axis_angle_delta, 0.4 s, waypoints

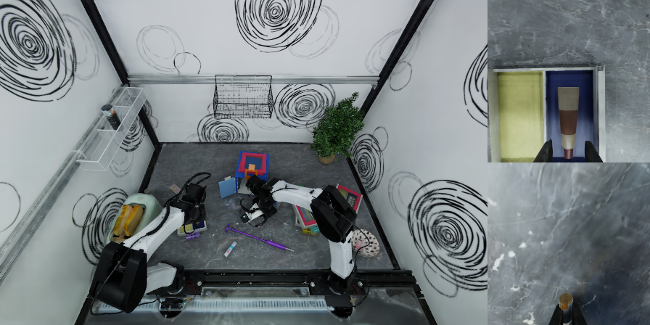R 284 -36 16, 8 5 -100, 85 52 10, 9. L 254 262 63, 32 10 -94, 26 -97 -1, 25. Camera -126 52 888, 64 0 -77, 0 -100 1

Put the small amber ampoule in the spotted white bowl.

right position: -1.4 -2.7 14.1; rotation: 0.04 -0.09 -1.00 14.3; gripper: 0.3
left position: 0.0 0.0 0.0; gripper: 2.4
